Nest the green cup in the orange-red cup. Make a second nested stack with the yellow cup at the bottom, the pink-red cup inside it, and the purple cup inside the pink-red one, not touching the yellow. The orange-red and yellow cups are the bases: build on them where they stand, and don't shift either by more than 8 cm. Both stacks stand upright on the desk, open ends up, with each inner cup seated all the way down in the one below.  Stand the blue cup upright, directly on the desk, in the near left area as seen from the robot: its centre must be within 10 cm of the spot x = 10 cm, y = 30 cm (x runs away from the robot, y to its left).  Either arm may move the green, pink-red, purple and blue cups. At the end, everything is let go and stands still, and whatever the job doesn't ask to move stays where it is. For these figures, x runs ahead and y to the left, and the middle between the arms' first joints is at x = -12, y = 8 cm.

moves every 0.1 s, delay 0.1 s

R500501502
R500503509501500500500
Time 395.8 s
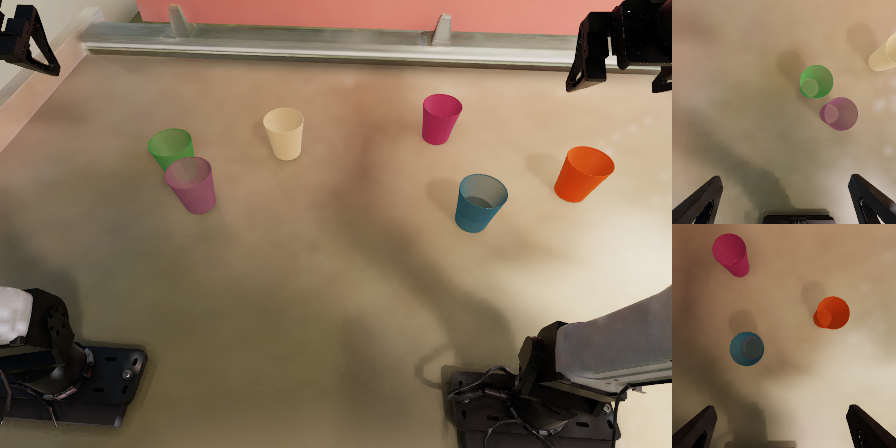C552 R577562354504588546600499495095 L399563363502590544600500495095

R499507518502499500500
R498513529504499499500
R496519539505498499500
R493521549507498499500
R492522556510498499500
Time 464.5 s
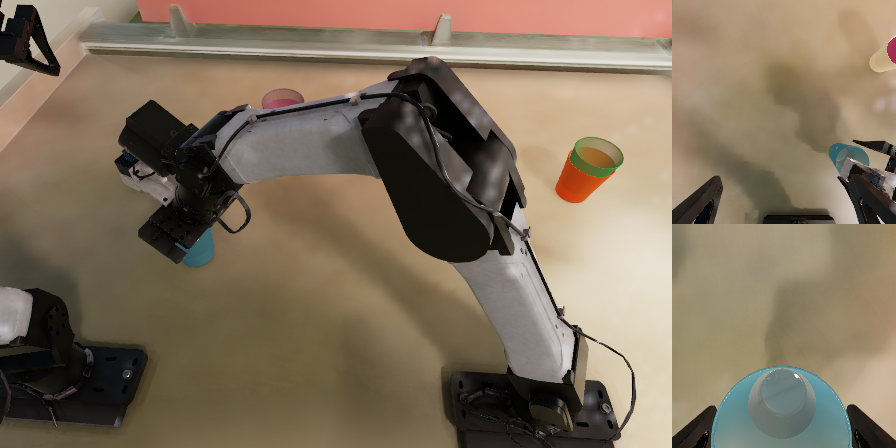C552 R437621345454586522544500590092 L399563363502590544600500495095

R501452500
R499433501
R501445500
R505467498
R510488496
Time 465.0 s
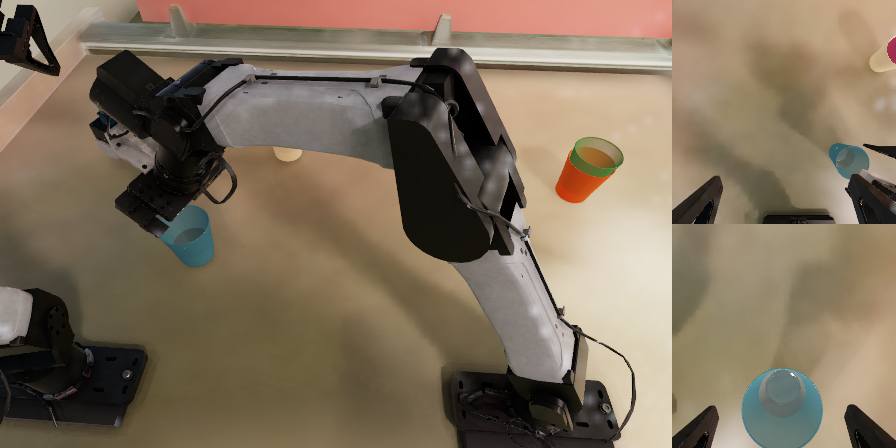C552 R435606346453586522544500590092 L399563363502590544600500495095

R509491497
R505488498
R502487499
R501486500
R500486500501500503500
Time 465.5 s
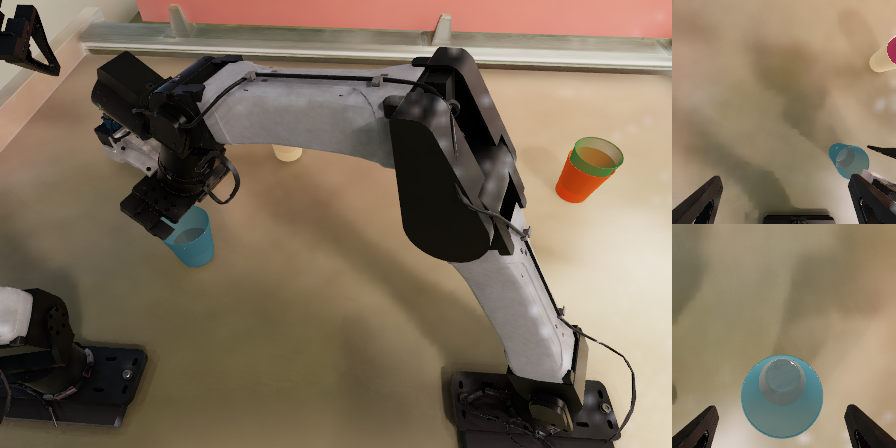C552 R437607345457588521544500590092 L399563363502590544600500495095

R499486501502500503500
R499487501502500504500
R498492500
R498499500
R499505500
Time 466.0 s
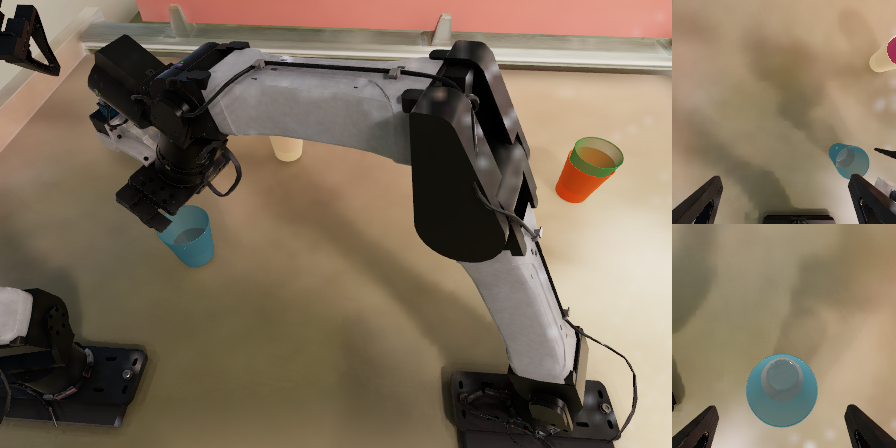C552 R437602345454586522544500590092 L399563363502590544600500495095

R500507500
R500507500
R499504500
R499503500
R500503500
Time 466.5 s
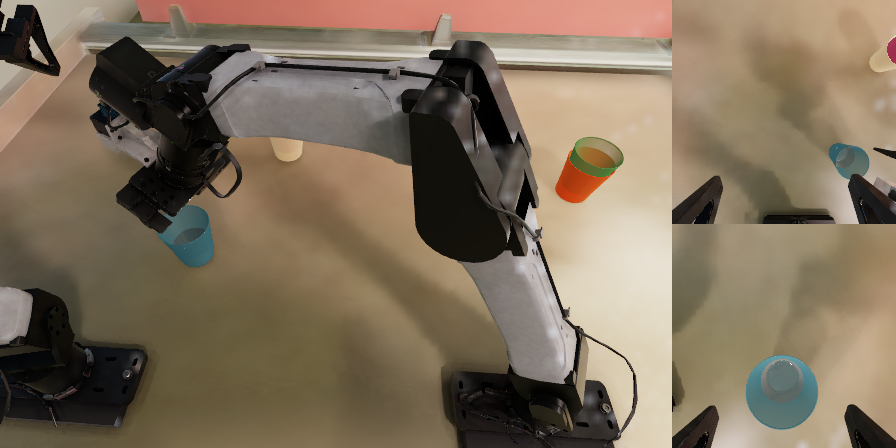C552 R437603345454586522544500590092 L399563363502590544600500495095

R500503500
R500503500
R500503500
R500503500
R500503500
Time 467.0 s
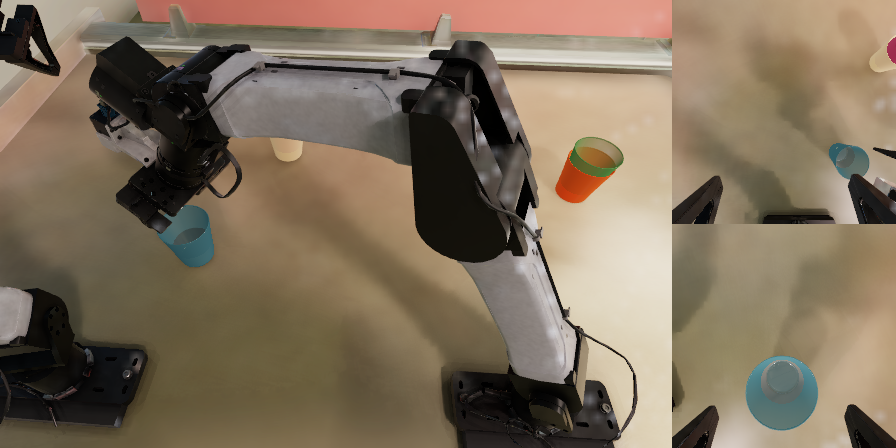C552 R437603345453586522544500590092 L399563363502590544600500495095

R500503500
R500503500
R500503500
R500503500
R500503500
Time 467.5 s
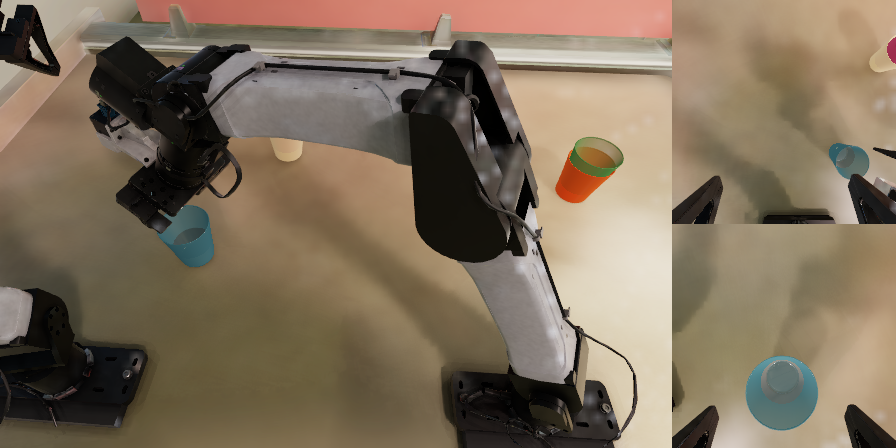C552 R437603345453586522544500590092 L399563363502590544600500495095

R500503500
R500502500
R500503500
R500502500
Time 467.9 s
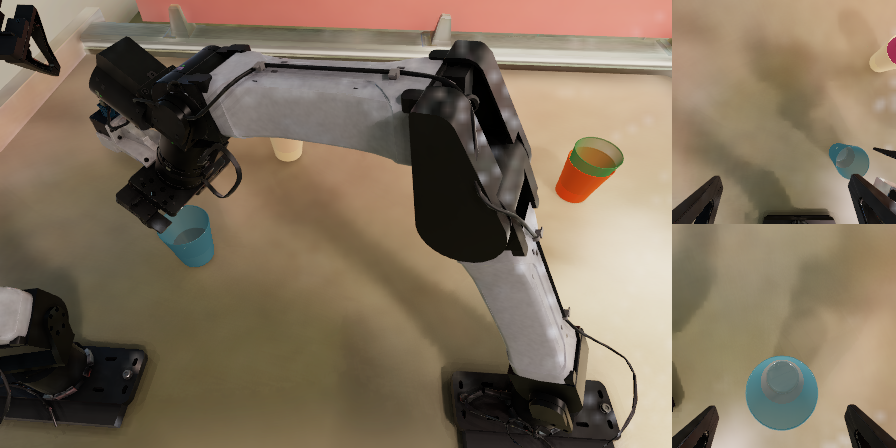C552 R437603345453586522544500590092 L399563363502590544600500495095

done
